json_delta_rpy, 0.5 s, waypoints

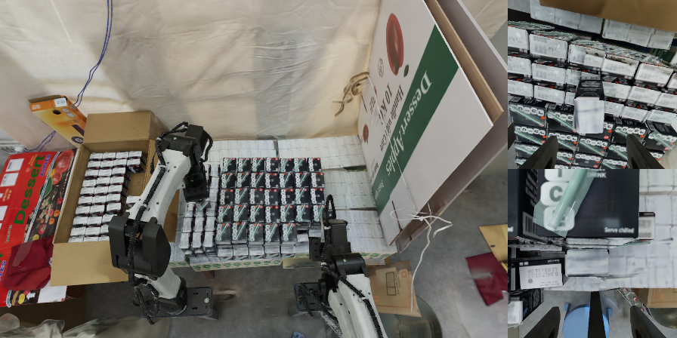R 154 -230 34, 46 -2 -89, -3 -100 1, 61. L 296 157 161, -1 -1 -100, 98 18 -1, 60. Camera -81 3 967, 49 -2 -87, -4 -100 0

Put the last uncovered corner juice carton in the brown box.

{"right": {"position": {"x": 18.6, "y": -5.4, "z": -22.1}, "rotation": {"roll": 0.1, "pitch": -0.5, "yaw": 0.8}, "grip": 0.64}, "left": {"position": {"x": -3.4, "y": 2.3, "z": -0.5}, "rotation": {"roll": 0.5, "pitch": 0.6, "yaw": 0.1}, "grip": 0.63}}
